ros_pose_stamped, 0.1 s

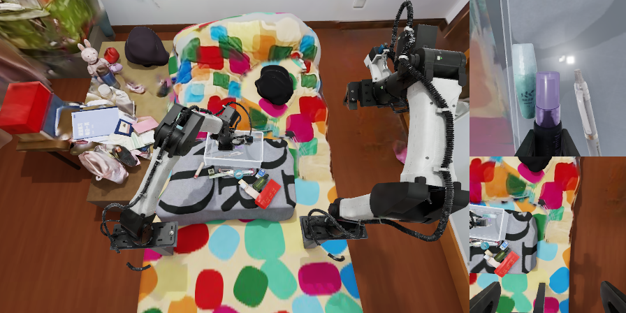R 273 -352 474, 47 1 -88, 1 -100 0, 94. L 413 17 32, 20 -22 -96, -97 11 -22, 23. Camera -174 21 996, 48 -2 -88, -4 -100 0
right_pose: {position: {x: 0.2731, y: -0.3517, z: 0.4742}, orientation: {x: -0.970, y: -0.007, z: -0.242, w: 0.003}}
right_gripper: {position: 0.0940}
left_pose: {position: {x: 0.4134, y: 0.0173, z: 0.0320}, orientation: {x: -0.650, y: 0.745, z: -0.149, w: 0.002}}
left_gripper: {position: 0.0234}

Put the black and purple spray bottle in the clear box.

right_pose: {position: {x: 0.2731, y: -0.3517, z: 0.4744}, orientation: {x: -0.970, y: -0.007, z: -0.242, w: 0.003}}
left_pose: {position: {x: 0.4133, y: 0.0173, z: 0.0319}, orientation: {x: -0.650, y: 0.745, z: -0.149, w: 0.002}}
left_gripper: {position: 0.0148}
